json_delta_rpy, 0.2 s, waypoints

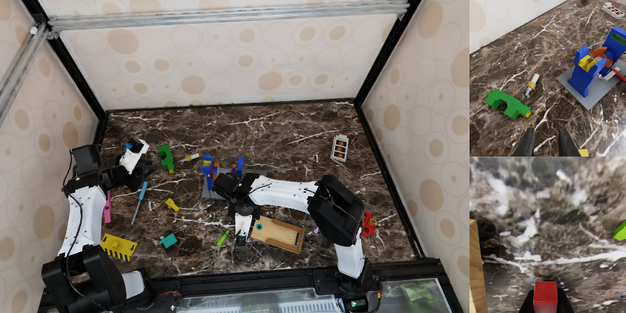R 227 -9 20, 9 -1 -100, 20 98 1, 16. L 338 273 201, 57 -63 -52, -74 -67 1, 23. Camera -113 46 927, 54 -4 -84, -7 -100 0

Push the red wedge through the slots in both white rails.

{"right": {"position": {"x": 2.1, "y": 2.7, "z": 0.1}, "rotation": {"roll": 0.0, "pitch": 0.3, "yaw": 0.5}, "grip": 0.01}}
